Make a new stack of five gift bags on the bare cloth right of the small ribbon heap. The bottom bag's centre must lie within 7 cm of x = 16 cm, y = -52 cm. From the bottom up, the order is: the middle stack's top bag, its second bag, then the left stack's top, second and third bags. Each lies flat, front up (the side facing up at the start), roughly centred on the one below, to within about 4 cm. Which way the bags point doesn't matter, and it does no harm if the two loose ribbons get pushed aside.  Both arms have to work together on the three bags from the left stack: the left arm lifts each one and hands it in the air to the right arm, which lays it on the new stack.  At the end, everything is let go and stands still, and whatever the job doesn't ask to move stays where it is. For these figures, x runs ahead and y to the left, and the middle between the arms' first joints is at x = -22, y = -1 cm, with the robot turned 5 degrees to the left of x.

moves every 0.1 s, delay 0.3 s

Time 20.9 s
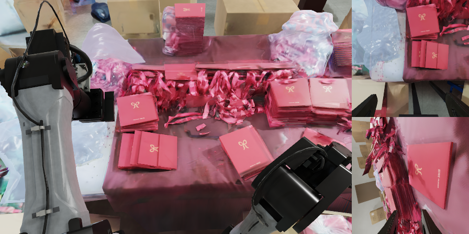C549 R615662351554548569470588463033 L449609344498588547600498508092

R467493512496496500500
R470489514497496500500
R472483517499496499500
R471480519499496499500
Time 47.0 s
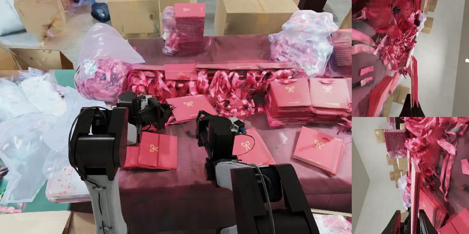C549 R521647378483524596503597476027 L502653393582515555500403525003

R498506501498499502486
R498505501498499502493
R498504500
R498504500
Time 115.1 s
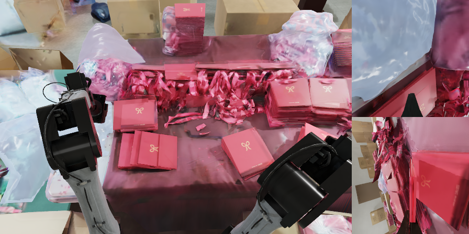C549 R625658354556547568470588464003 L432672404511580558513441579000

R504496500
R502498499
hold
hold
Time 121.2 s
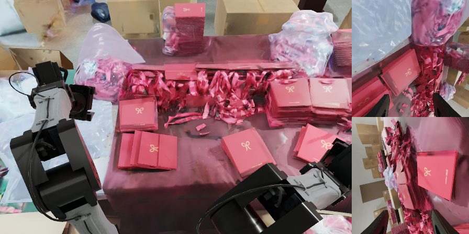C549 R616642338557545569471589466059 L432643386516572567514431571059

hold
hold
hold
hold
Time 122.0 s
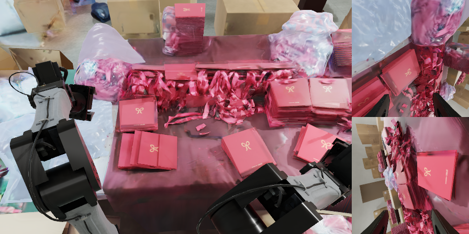C549 R616642338557545569471589466059 L432642386516572567514431571059

hold
hold
hold
hold
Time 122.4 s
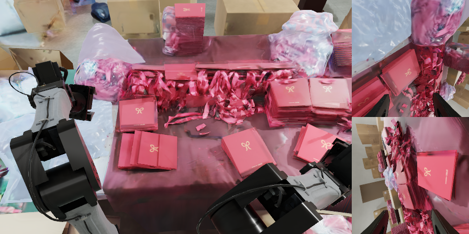C549 R616642338557545569471589466059 L432642386516572567514431571059

done
